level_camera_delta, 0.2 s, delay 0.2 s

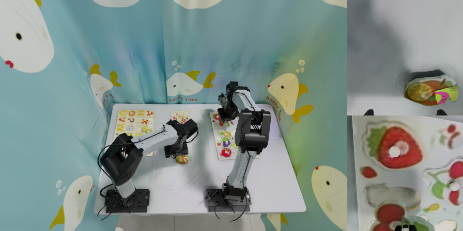R 279 870 499, -1 100 -1, 98 1 19, 8. L 8 862 306, -1 100 -2, 99 2 16, 59. Camera 930, 0 85 52, 100 0 0

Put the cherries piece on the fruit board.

R506526504499488499494 L530498494500477502501
